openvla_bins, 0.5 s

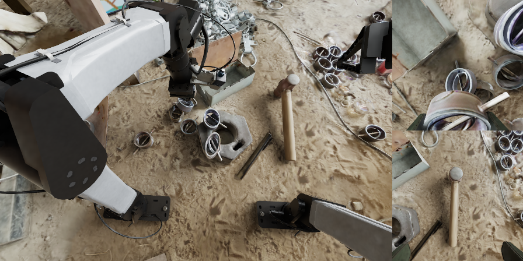R 319 -126 292, 5 -11 99, 100 0 -5, 92. L -26 -130 506, 12 22 97, -11 97 -21, 60. Camera 542, -4 -38 -92

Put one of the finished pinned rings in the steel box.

128 128 128 128 128 128 255 168 97 137 147 151 174 52
